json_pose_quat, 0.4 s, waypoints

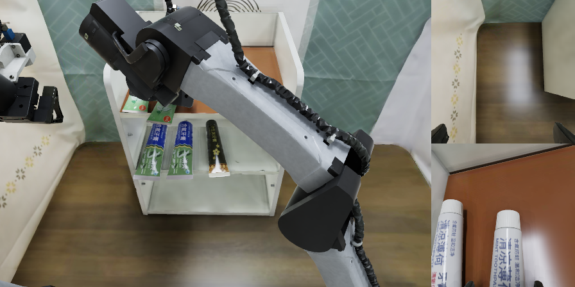R 337 72 347, 82 1 -58, -10 -98 -16, 49. L 274 315 317, 50 2 -86, 0 -100 -2, 93. Camera -141 -17 660, 72 1 -70, 2 -100 0
{"right": {"position": [0.337, 0.072, 0.347], "rotation": [0.048, -0.884, 0.082, -0.457], "gripper": 0.049}, "left": {"position": [0.274, 0.315, 0.317], "rotation": [0.009, -0.965, 0.000, -0.260], "gripper": 0.093}}

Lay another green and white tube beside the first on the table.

{"right": {"position": [0.339, 0.073, 0.343], "rotation": [0.051, -0.888, 0.075, -0.450], "gripper": 0.050}}
